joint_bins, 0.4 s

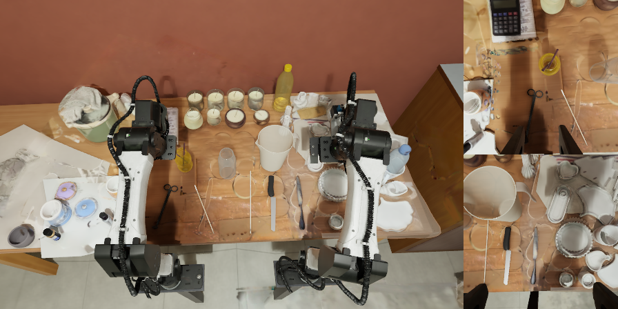R joints -13 76 98 -84 -6 -11, 271 -266 319, 47 -1 -88, -2 -100 0, 94. L joints -2 82 95 -75 -2 3, 323 213 288, 47 2 -88, -6 -100 -5, 32. Camera -139 13 1000, 52 0 -85, -4 -100 -2

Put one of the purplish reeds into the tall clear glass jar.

128 128 128 128 128 128 255 107 150 125 149 106 110 86
